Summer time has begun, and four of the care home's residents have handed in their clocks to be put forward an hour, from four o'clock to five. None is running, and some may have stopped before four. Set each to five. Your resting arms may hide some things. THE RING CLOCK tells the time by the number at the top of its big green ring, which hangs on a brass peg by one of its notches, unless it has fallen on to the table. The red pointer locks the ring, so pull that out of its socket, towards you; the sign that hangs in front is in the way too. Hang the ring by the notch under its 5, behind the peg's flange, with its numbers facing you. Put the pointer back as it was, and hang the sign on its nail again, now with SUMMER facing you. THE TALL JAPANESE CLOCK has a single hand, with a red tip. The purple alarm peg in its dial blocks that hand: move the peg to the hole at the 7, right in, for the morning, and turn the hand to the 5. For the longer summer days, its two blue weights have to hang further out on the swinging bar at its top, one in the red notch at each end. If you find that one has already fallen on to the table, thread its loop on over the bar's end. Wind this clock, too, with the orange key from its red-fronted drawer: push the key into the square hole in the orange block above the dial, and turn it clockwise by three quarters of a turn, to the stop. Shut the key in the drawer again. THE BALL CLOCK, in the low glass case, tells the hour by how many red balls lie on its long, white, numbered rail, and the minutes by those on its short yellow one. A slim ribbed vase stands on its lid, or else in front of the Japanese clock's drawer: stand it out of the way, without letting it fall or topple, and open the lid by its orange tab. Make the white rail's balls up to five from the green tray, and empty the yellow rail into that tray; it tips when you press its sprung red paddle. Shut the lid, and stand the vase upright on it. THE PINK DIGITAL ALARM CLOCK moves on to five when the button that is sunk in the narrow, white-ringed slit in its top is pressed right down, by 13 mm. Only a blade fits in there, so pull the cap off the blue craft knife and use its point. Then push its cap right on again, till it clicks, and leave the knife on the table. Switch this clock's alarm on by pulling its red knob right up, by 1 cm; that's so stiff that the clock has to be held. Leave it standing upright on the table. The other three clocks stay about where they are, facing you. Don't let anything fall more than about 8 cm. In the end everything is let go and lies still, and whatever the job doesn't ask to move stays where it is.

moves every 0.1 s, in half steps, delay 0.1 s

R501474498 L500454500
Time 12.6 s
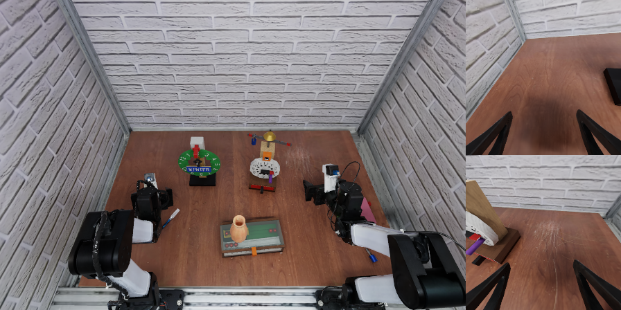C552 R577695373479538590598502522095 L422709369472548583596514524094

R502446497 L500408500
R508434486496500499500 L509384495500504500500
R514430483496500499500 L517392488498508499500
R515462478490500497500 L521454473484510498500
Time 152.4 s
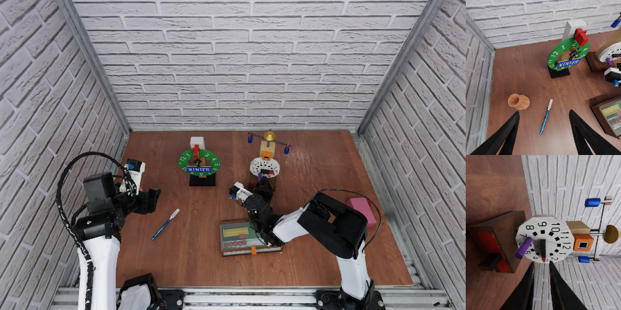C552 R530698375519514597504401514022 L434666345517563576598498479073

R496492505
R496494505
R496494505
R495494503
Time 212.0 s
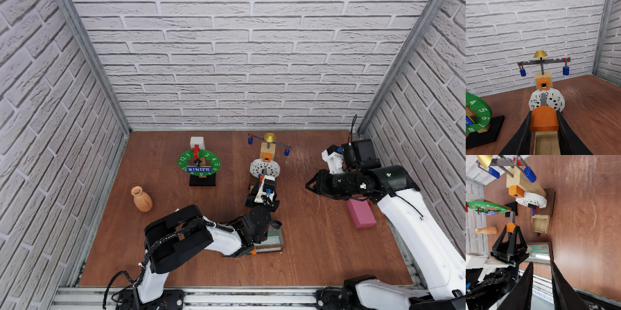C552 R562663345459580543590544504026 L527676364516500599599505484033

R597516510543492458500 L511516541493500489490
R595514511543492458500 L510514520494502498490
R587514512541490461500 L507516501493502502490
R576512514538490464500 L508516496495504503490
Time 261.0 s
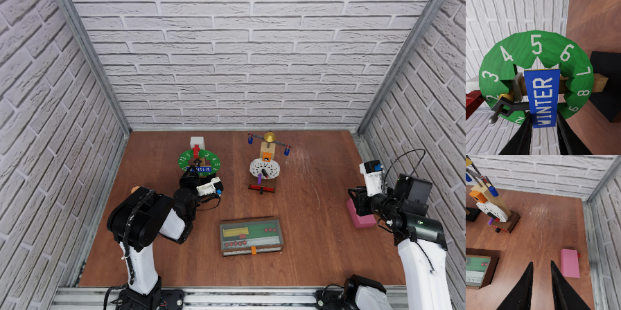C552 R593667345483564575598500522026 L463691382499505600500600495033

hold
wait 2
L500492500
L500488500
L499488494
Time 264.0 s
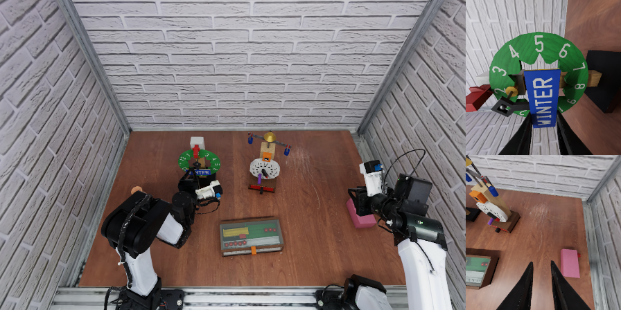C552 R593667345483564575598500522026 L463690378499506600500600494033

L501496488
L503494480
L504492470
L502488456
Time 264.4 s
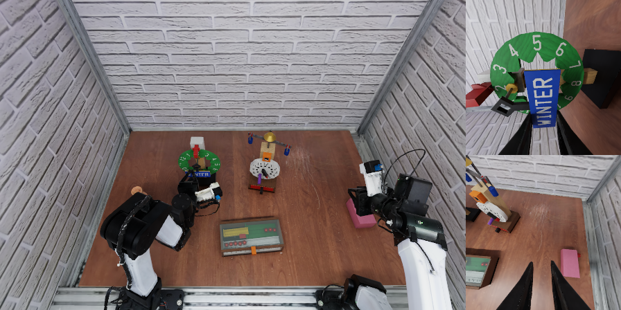C552 R593667345483564575598500522026 L463691375499507600499600493033

L499488446500498497500
L490494454487498497500
L483506466476498499500
L475528477458498502500
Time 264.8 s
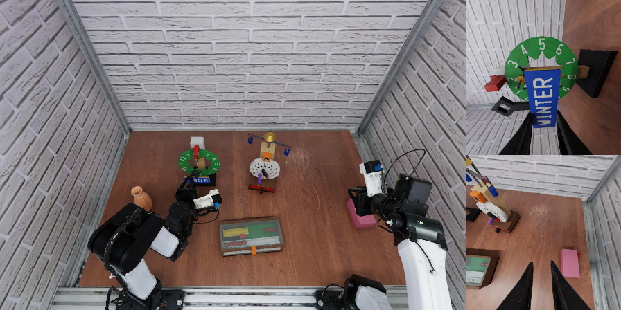C552 R593667345483564575598500522026 L462686367499507600502600494033

L470560479442500505500
L465582480430502508500
L470584479425504507500
L475584477424506506500
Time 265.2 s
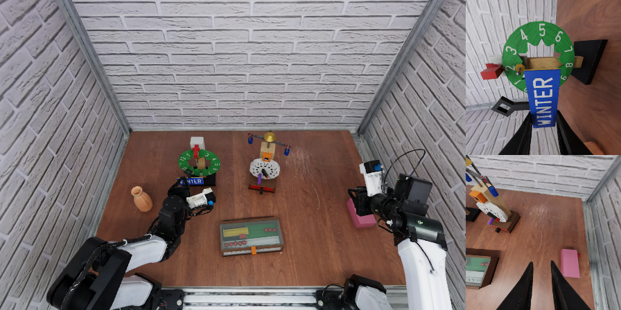C552 R593667345483564575598500522026 L456687365496527596503596473033

L478584473423508503500
L475582470423508503500
L476574469425508502500
L477564471429508500500
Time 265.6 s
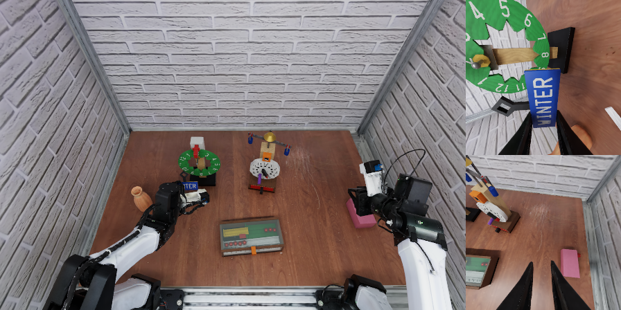C552 R593667345483564575598500522026 L450695364496555583502584445033

L477562474429508500500
L477566474429508500500
L479564475429510500500
L479558478429510500500
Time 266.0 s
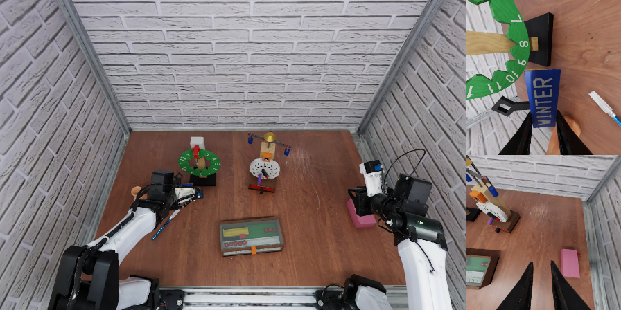C552 R593667345483564575598500522026 L445700365496576564503565424033

L478554480430510498500
L478552480430510498500
L477550477430510498500
L477548477428510497500
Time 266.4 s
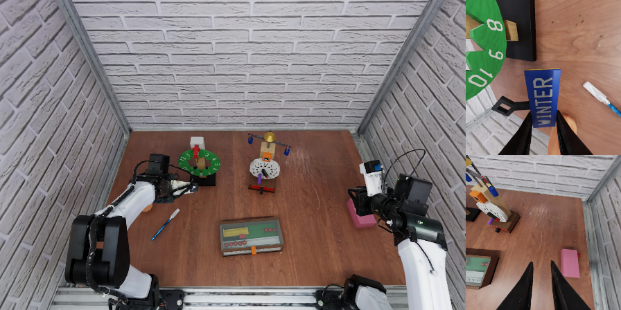C552 R593667345483564575598500522026 L440705368496591541503541409033

L476546476430510496500
L475548473430510496500
L478550467428510494500
L488558460438510495500
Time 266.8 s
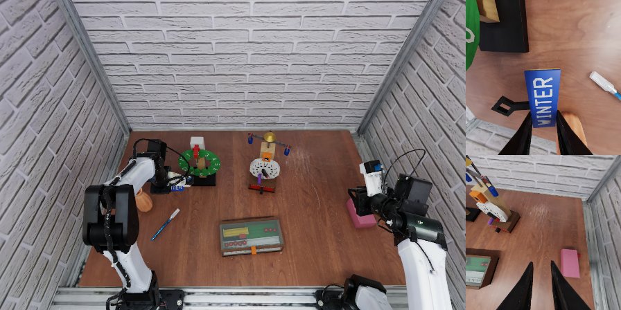C552 R593667345483564575598500522026 L434710373496599517503517401033

L496558453451508494500
L502550448462508493500
L503540457472506493500
L503536467478506493500
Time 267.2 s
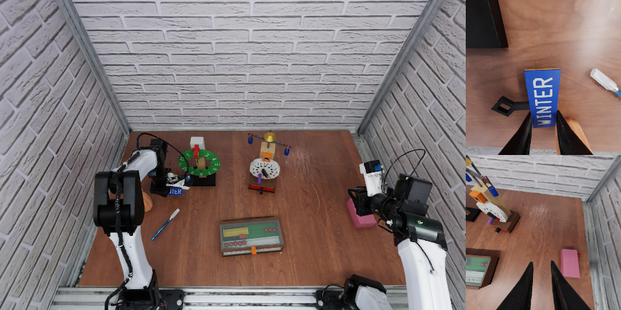C552 R593667345483564575598500522026 L433717371496600503501503400033

L505536471479506494500
L507536472482506494500
L507532472484504495500
L507532472485504493500
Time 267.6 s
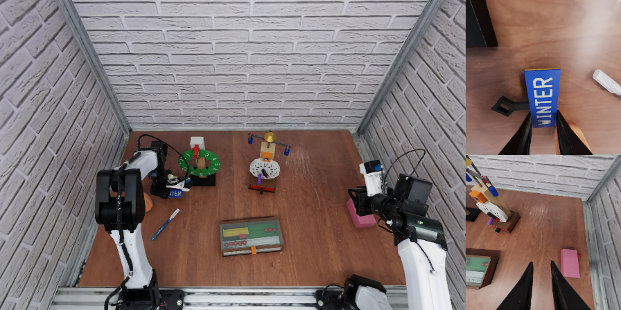C552 R593667345483564575598500522026 L433720371496600501501502400033

L506536469484504495500
L506538469482504494500
L506534469482504494500
L506530469482504494500
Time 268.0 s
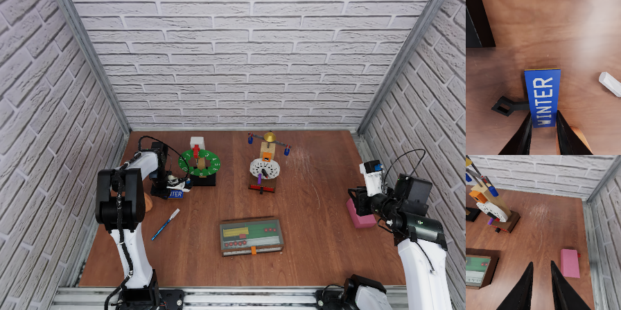C552 R593667345483564575598500522026 L433722371496600502501502400033

L508524468484504495500
L508522468482504494500
L506522467482504494500
L508520468482504494500
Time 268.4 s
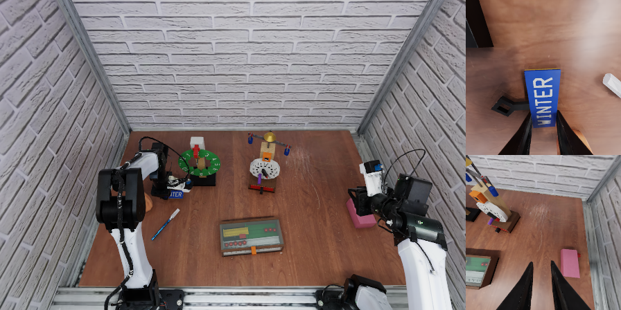C552 R593667345483564575598500522026 L433723371497600502501502400033

L506518469484504495500
L505510474487504497500
L504510475488502499500
L503508477488502499500
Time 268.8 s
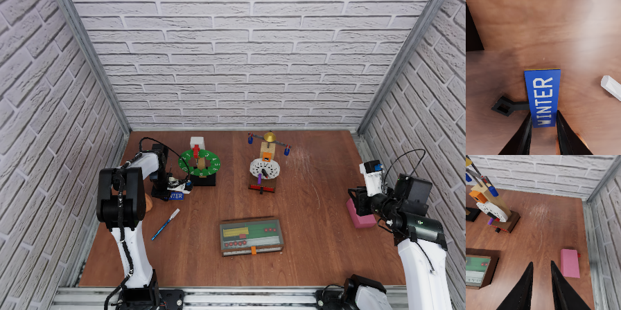C552 R593667345483564575598500522026 L433724370498600500500500400033

L503508477490500497500
L505508478490500497500
L502508481491500498500
L502508481490500500500
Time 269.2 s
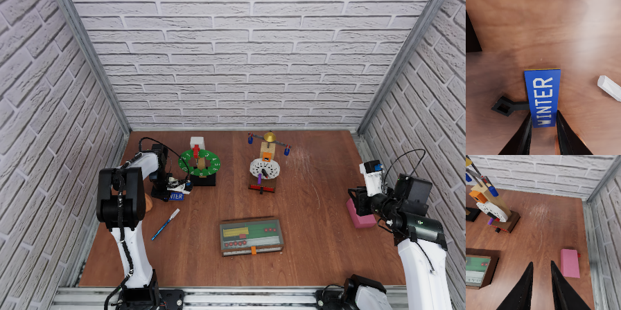C552 R593667345483564575598500522026 L433724370499600499500499400033

L502508481490500500500
L501508483492500501500
L501508486493500499500
L500508487494500501500
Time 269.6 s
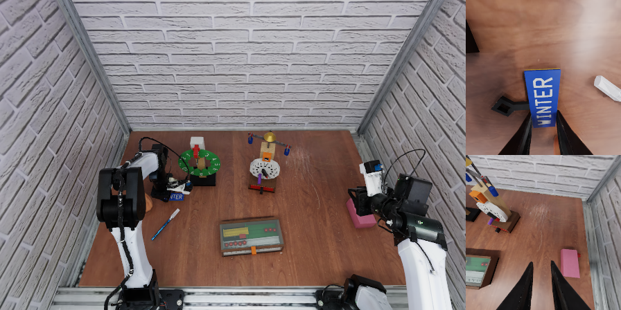C552 R593667345483564575598500522026 L433724369499600498499498400033

L500508487494500501500
L500508487
L500508487
L500508487
L500508487
L501508488
L500508487
L500508487
R471498505503502500500 L500506487
R441498510507504501500 L500502487
R420498514512506501500 L500498487
R457498512510514500500 L500498487
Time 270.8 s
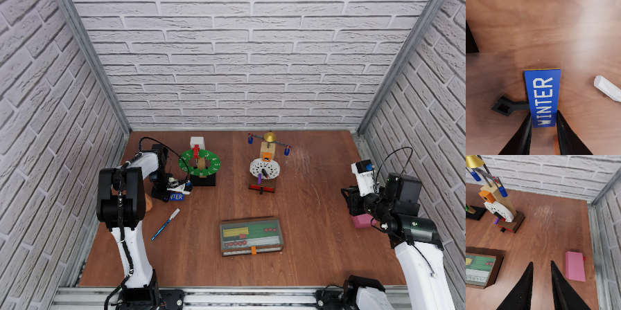C552 R582667345478563575596499529026 L433724369499600497499497400033

R468496521512522501500 L500498490494500501520
R465494526512524501500 L501498493497500500520
R439496526513520503500 L501500498500500500512
R464494523513520503500 L500502510
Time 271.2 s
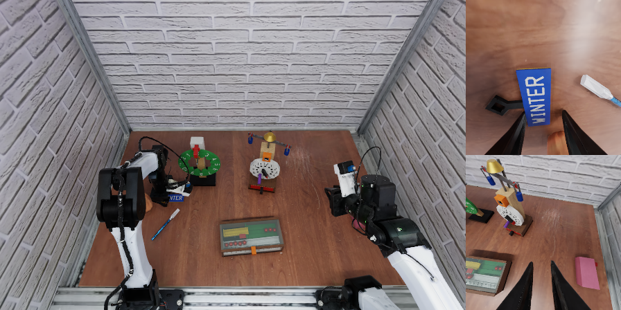C552 R571666346478559577596498528026 L433723366499600493499493400052

R471492528515526504500 L499502512
R464494530515526504500 L499502512
R436494529516520502500 L501502511
R460490525515520504500 L501502511
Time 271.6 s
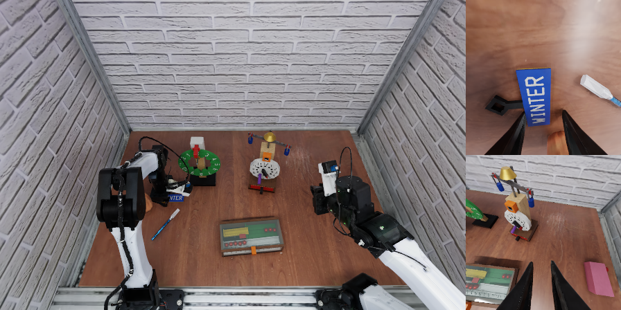C552 R560668349481557580597497526026 L433723366499600493499493400052

R466486527518522504505 L501502511
R459480529519522505505 L499502512
R435484528519518505500 L499502512
R454480523516516505500 L501502511
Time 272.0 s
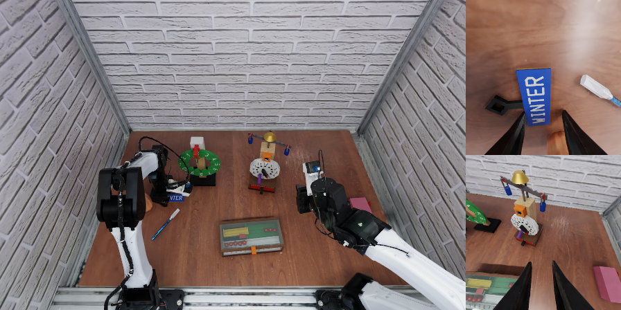C552 R551670351484555582597495523031 L433723366499600493499493400052

R456468527521520509500 L501472511
R448458530524520511500 L501442511
R427462531524518511500 L500414513
R447468525518516509500 L498418529514500501500
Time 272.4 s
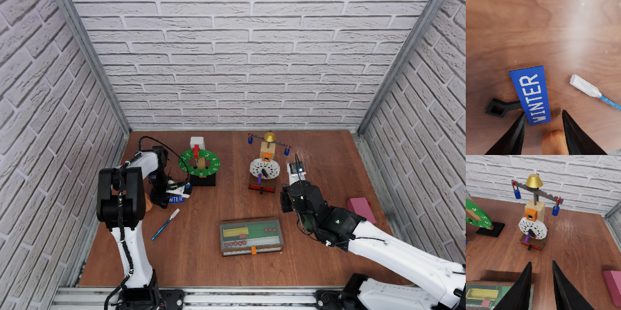C552 R540670353486550585598494520031 L434721362500599485499485401052

R452466526520516510500 L498432542522500502500
R446464526520518510500 L497448539522500502500
R426468526521516509500 L498452542524500501500
R445474521517514508500 L497452549529500502500
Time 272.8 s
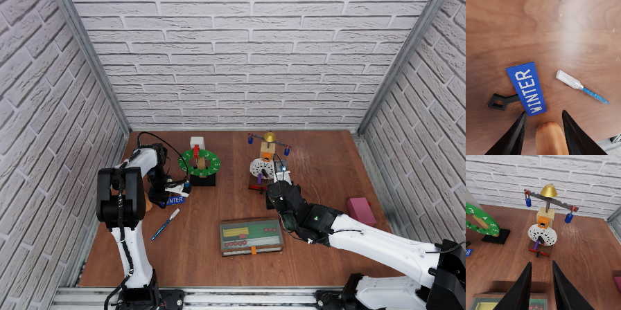C552 R529669356488545588598494517031 L434718361500598482499482402052

R451474520518514509500 L498454552529500502500
R447472522518516509500 L499456550529500502500
R425472525521514509500 L497466543523500503500
R442478518517512508500 L497484526514500501500
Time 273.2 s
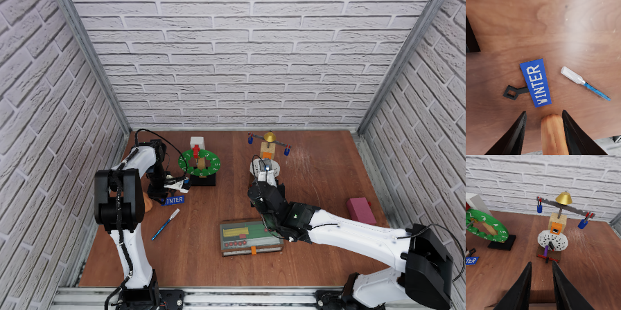C552 R518668358489540591599494514031 L434713366499600492499492400052

R448478518517512508500 L499500512
R444474519517514508500 L499506502
R421474522519514508500 L498506499
R443482514515512507500 L498506496
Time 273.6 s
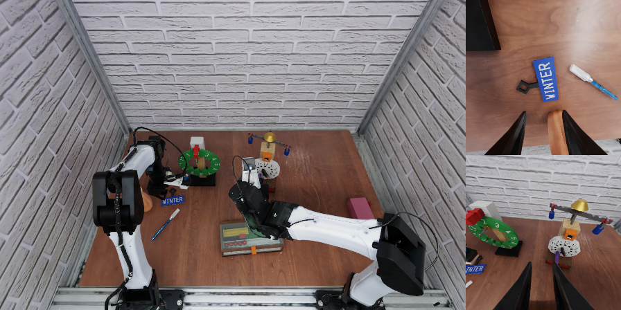C552 R507667360490535593599495512031 L433712368499600495499495400052

R449486513515512504500 L499506494
R446484516516514505500 L499506494
R424480522518514506500 L499504494
R444488512515510504500 L499504494
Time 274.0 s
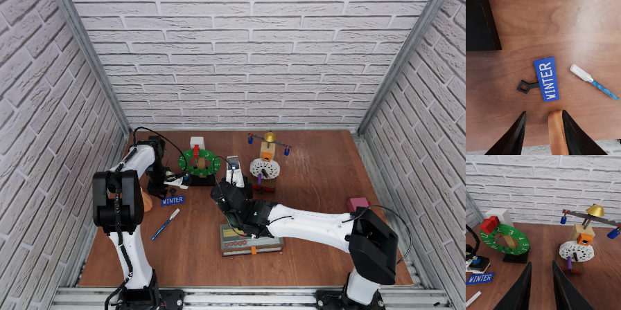C552 R496667363492529595599497510031 L433712368499600496499496400052

R447490512514510501500 L499504494
R443488514514512501500 L501504496
R422484518516512502500 L501504496
R444492509513510500500 L501504496
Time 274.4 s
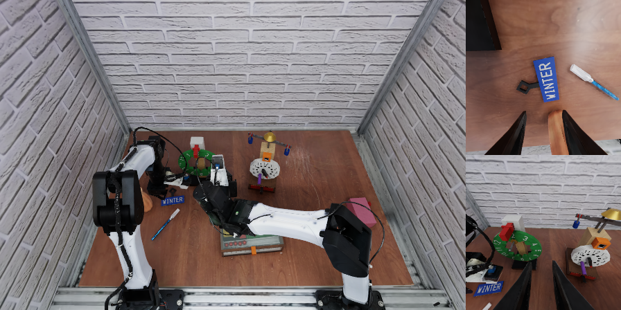C552 R484666365493524597600499508031 L433712368499600496499496400052

R448498508512510497500 L499504494
R450496512512512497500 L498504496
R440492514513512500500
R445498508511510499500
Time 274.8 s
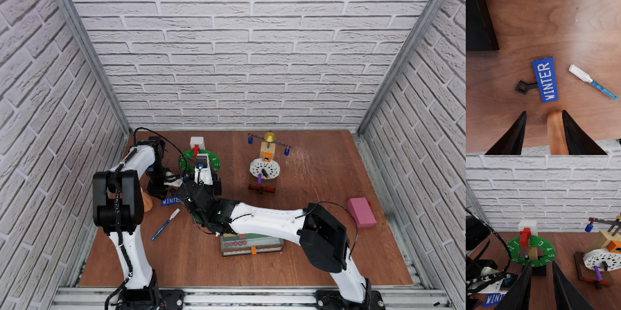C552 R474665367495519598600499505031 L433712367499600495499495400052

R458502508508508496500
R469502511508508496500
R480502512507508495500
R492504514505508497500
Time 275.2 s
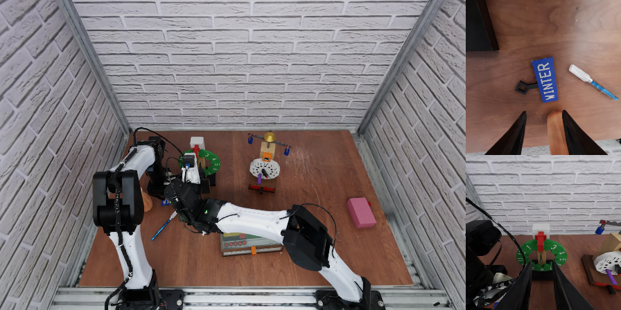C552 R467665369496515599600499505031 L433712367499600495499495400052

R498506516504508495500
R502506520502508497500
R503508522502506497500
R504510524502506497500
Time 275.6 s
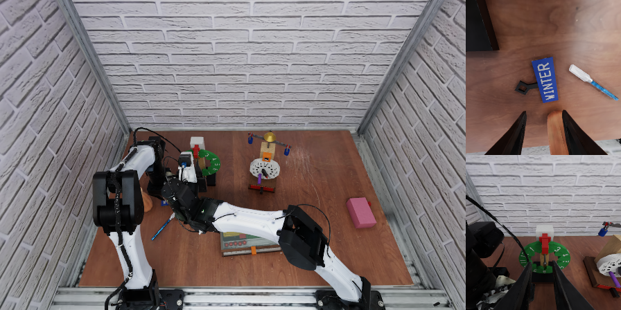C552 R466665370496514599600499505031 L433712367499600495499495400052

R505514527502506497500
R503512522501506498500
R500510516
R500508510
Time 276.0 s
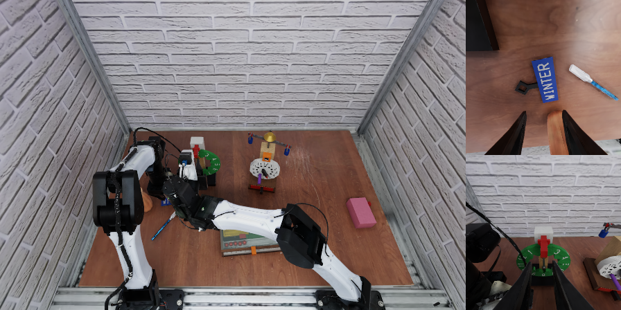C552 R466665372497514599600499503031 L433712367499600495499495400052

R499510507
R502512507
R502514507
R502512507
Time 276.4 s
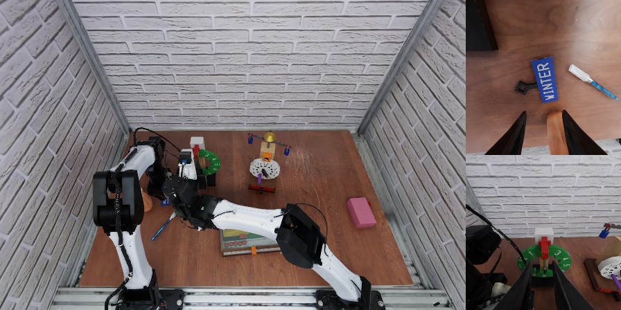C552 R466665372497514599600499503031 L433712367499600494499494400052

R503508505
R505502504
R504498501
R503496500
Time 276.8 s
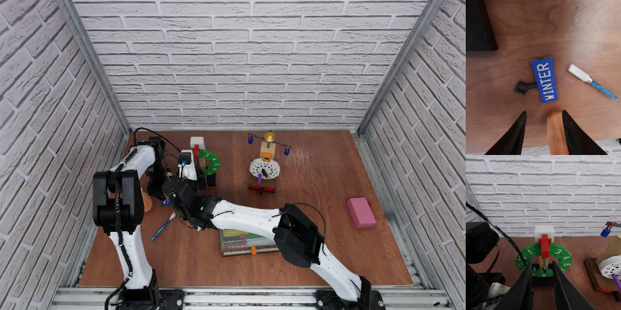C552 R466667373498514599600498502031 L433712367499600494499494400052

R503496500
hold
hold
hold
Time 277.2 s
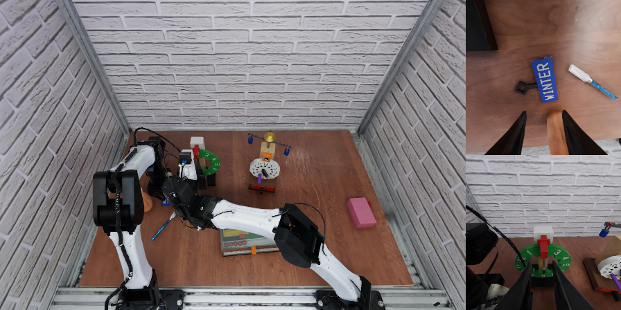C552 R466666373499514599600498501031 L433712367499600494499494400052

R503500515
R505502527500500503500
R506502535501500506500
R502506530
R494508523
R486506517500494503500
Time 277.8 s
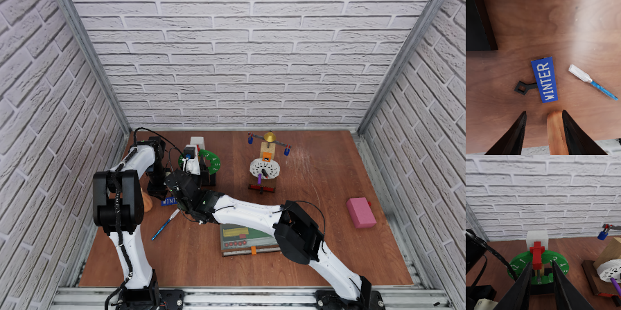C552 R469666379502513599600498498031 L433712367499600494499494400052

R485504516502494504500
R486504517500494503500
R488506519500494503500
R488504516500494503500
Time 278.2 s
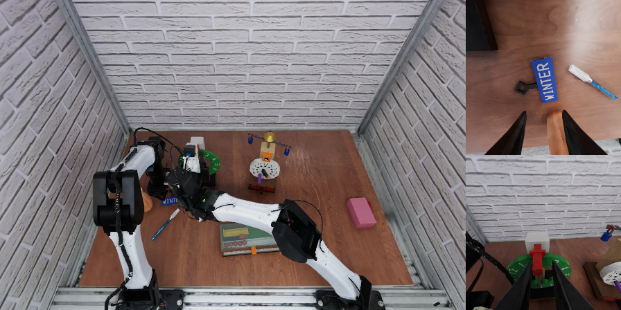C552 R469667381502513599600499498031 L433712367499600494499494400052

R487504513499494502500
R487506507499492502500
R488506503499492502500
R489508501499492502500
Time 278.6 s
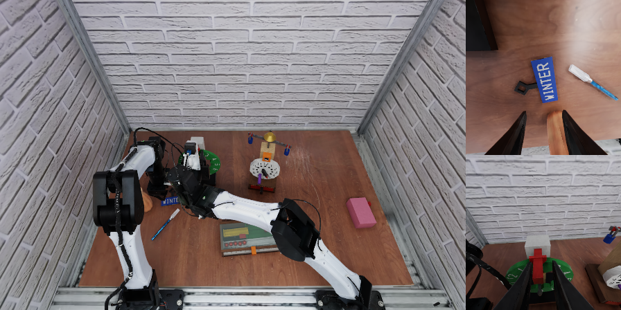C552 R469666383502513599600500498031 L433712367499600494499494400052

R490508500500494500500
R490508500500494500493
R493508499500496500493
R494508501498496499486
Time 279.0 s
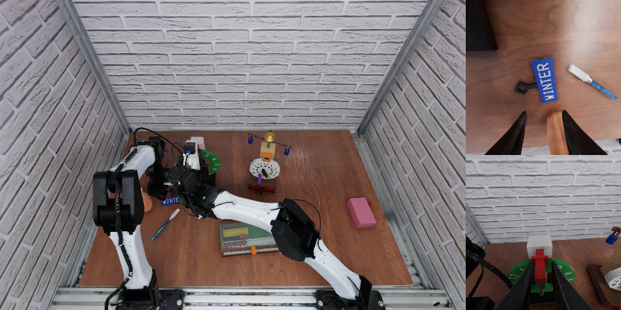C552 R468666383500512599600500500025 L433712367499600494499494400052

R497510500498498499486
R498510499498498499488
R500510500498500499492
R502510501498500499495
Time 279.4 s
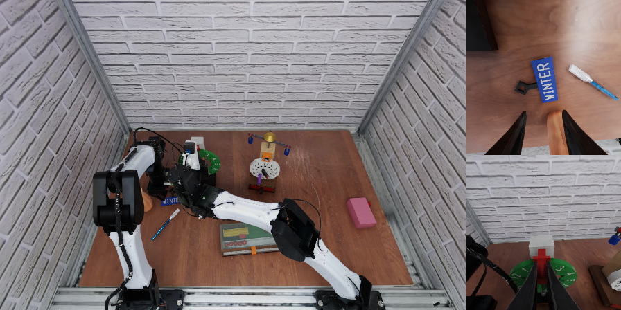C552 R467666383499512599600501501013 L433712367499600495499495400052

R502510501498500499495
R502508501
R501508498
R503508500
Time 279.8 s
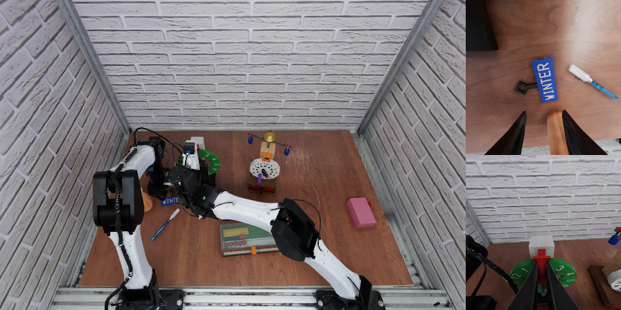C552 R467666383499512599600501501013 L433712367499600495499495400052

R503508500
R503508500
R503508500
R503508500
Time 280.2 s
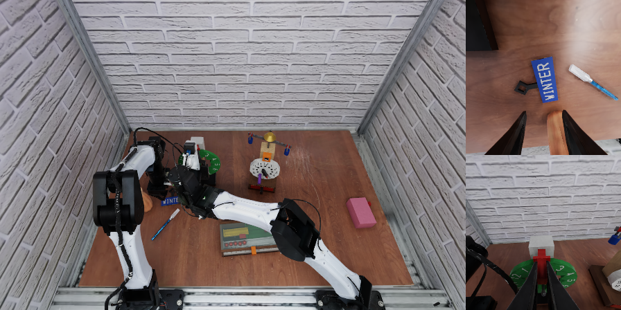C552 R467666383499512599600501501013 L433712367499600495499495400052

R503508500
R501508498
R503508500
R503508500
R503508500
R500508500
R501508496
R502508491
R500506487
R500506484
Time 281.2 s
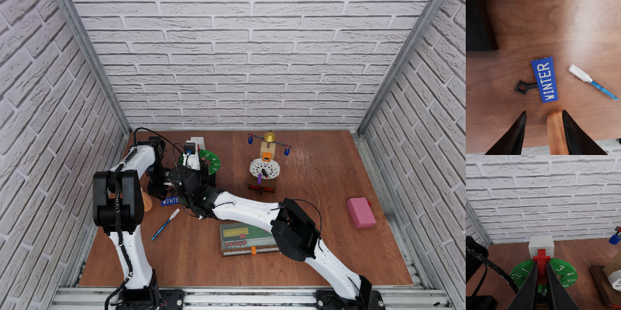C552 R467666382498512599600503502013 L433712367499600495499495400052

R499506479
R500506477499502494490
R503506477498504493490
R503506474498504493490
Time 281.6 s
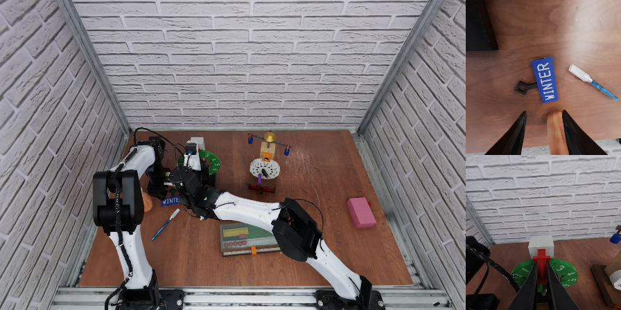C552 R467666382497512599600504502013 L433712367499600495499495400052

R502506471499504492490
R502506468497504490490
R503506467497504490490
R503506467499506489490
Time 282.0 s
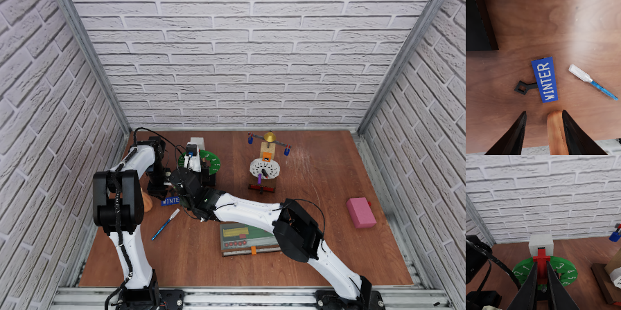C552 R467666381497512599600506503013 L433712367499600495499495400052

R502504456499506489490 L516496502515494497500
R502500448499506489490 L532494505529488495500
R504498434499504489490 L545488507545482492500
R507496424499504489490 L558472523557480489500
